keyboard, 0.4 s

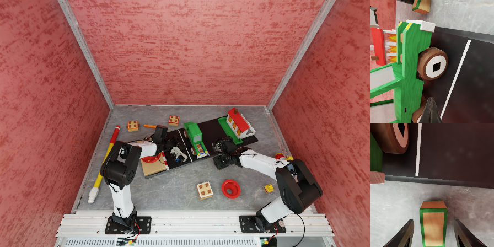R 200 856 420, -16 92 34, 90 0 43, 52. L 5 827 498, 81 53 26, -43 83 -36, 0. Camera 886, 1 78 63, 100 -1 0

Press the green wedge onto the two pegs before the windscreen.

R> d1 x40
